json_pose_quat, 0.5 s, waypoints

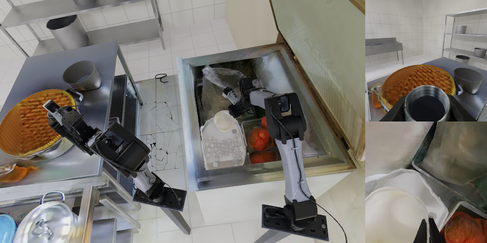R 481 7 133, 23 45 -87, 76 -64 -13, 4. L 169 667 439, 37 93 6, 93 -37 1, 52. Camera -203 -19 1044, 53 24 -81, 21 -97 -14
{"right": {"position": [0.481, 0.007, 0.133], "rotation": [0.163, -0.883, -0.391, -0.202], "gripper": 0.004}, "left": {"position": [0.169, 0.667, 0.439], "rotation": [0.405, -0.565, -0.389, -0.604], "gripper": 0.052}}

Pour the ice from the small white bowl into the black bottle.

{"right": {"position": [0.473, 0.017, 0.086], "rotation": [0.190, -0.885, -0.382, -0.188], "gripper": 0.000}, "left": {"position": [0.155, 0.692, 0.375], "rotation": [0.423, -0.557, -0.395, -0.596], "gripper": 0.030}}
